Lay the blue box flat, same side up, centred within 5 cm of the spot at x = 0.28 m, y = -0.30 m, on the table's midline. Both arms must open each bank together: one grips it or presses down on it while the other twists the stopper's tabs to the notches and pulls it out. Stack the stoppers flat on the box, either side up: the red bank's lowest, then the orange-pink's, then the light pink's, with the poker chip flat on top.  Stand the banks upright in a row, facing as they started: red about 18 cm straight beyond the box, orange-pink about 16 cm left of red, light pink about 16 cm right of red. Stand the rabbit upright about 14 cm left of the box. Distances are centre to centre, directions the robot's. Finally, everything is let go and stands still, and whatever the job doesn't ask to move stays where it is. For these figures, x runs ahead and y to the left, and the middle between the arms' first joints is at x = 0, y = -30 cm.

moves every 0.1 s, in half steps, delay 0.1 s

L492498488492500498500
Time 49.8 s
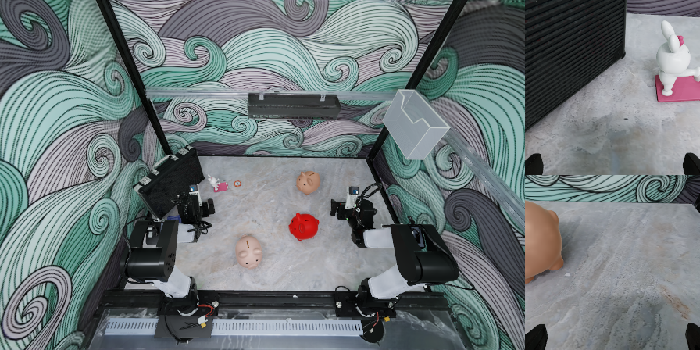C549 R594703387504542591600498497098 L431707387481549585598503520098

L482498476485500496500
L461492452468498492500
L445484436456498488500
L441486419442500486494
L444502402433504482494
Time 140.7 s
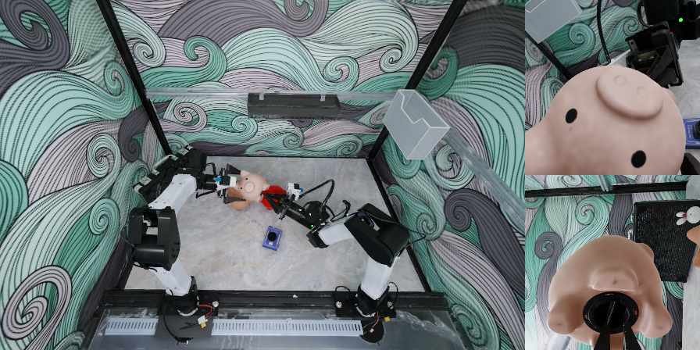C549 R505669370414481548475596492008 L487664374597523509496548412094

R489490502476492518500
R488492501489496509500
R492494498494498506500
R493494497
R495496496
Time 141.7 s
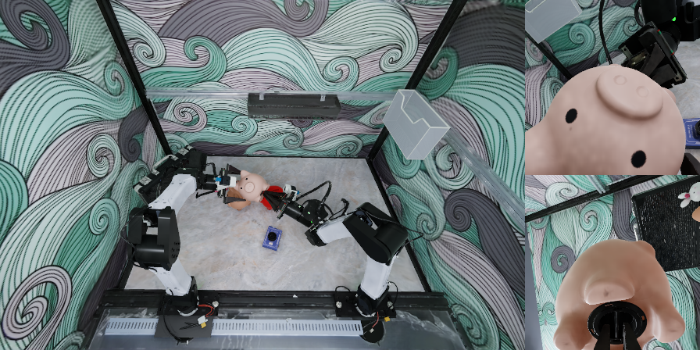C549 R504668371414481547469594483008 L487664374597523509496548412094

R497498499
hold
hold
hold
hold
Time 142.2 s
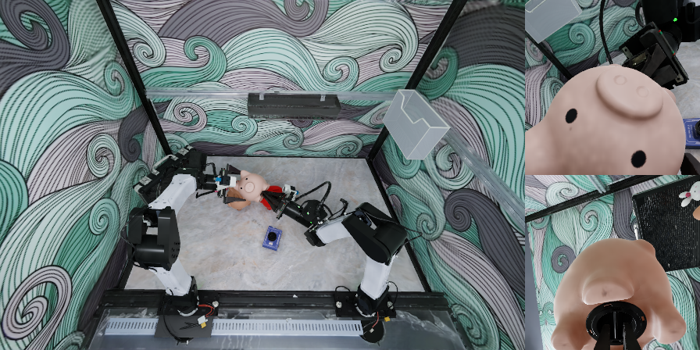C549 R504668371414480548469594483008 L487664374597523509496548412094

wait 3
R497500499503500498500
R497502499507502496500
R496502501507502496500
R496502501504502495500
R496502501
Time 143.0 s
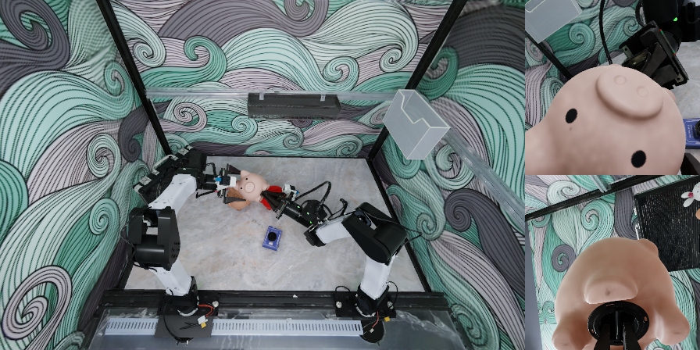C549 R503667371414479548469594485008 L487664374597523509496548412094

R498504501
R498506501
R498506501
R498506501
R498506501
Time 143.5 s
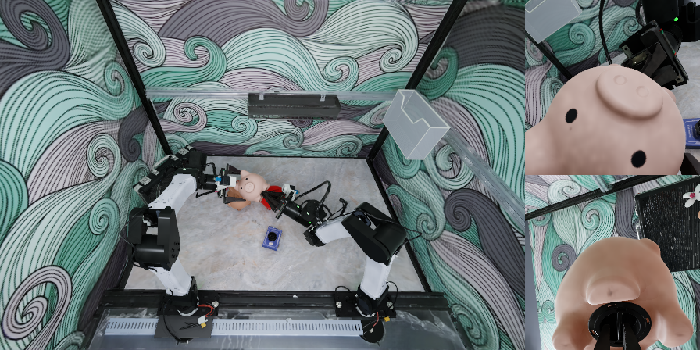C549 R503667371415479548469594486008 L487664374597523509496548412094

R498504501
hold
hold
hold
hold
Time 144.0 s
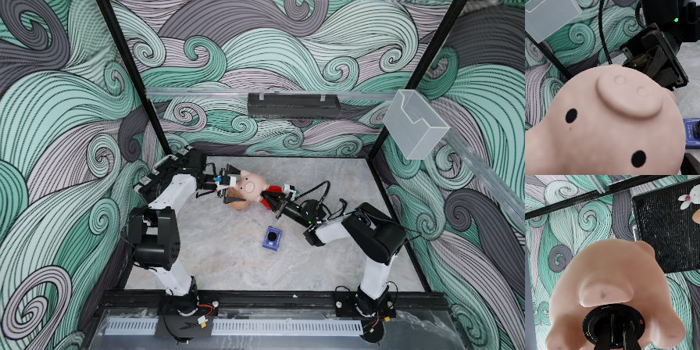C549 R503668371414481548471595486008 L487664374597523509496548412094

hold
R502496499
R502496499
R502496499
R502496499
R502496499
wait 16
R498500501
hold
R496498501
R492498503
R493498504
R492498506
R492498506
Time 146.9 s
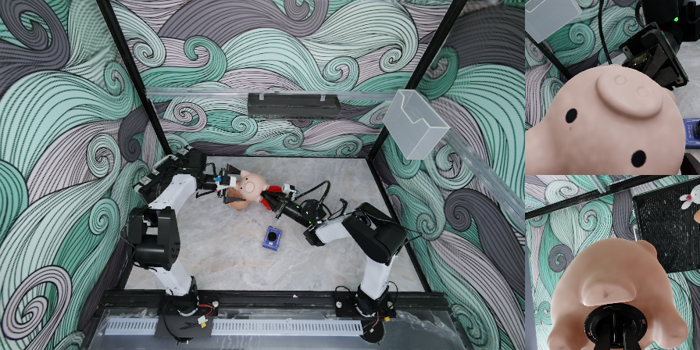C549 R503667371414480548471595486008 L487664374597523509496548412094

R491500504
R492502503
R492502503
R492502503
R492502503
R492502503
R494502502
